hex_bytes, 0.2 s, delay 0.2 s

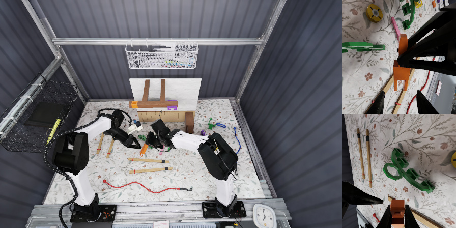R -132 802 457, -62 74 28, 76 65 -3, 15. L -185 797 430, 69 70 -18, 51 -64 -58, 40. Camera 891, 0 77 64, 100 0 0

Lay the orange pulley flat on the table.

7FD7F57E57F68037E0FFF8037FD8068008008008D6
